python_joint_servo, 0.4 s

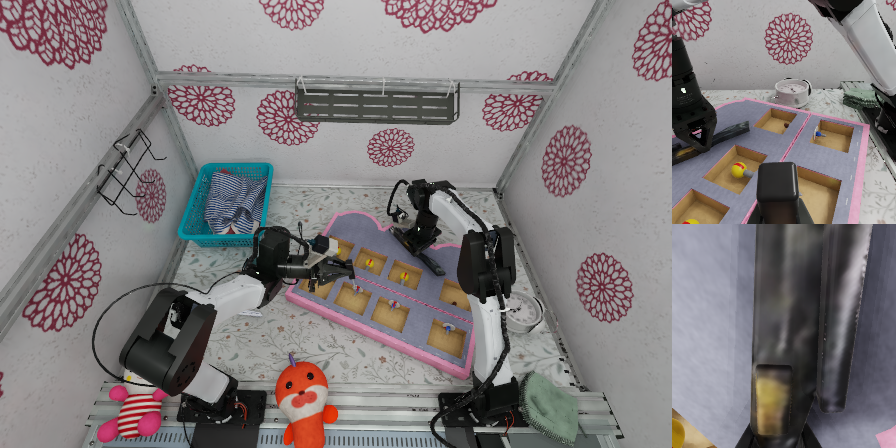R joints 13 134 116 -76 -2 -25, 424 -205 58, -6 1 -100, 61 -79 -4, 22. L joints -24 86 39 33 63 11, 263 20 209, 4 -99 -13, -100 -4 1, 15. Camera -147 49 876, 64 0 -77, 1 -100 1
right.servo_j([0.221, 2.338, 2.025, -1.334, -0.043, -0.442])
right.gripper.move(0.022)
left.servo_j([-0.417, 1.509, 0.689, 0.569, 1.097, 0.193])
left.gripper.move(0.015)

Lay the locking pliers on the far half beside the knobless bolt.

right.servo_j([0.185, 2.165, 1.884, -1.308, -0.041, -0.094])
right.gripper.move(0.000)
left.gripper.move(0.000)
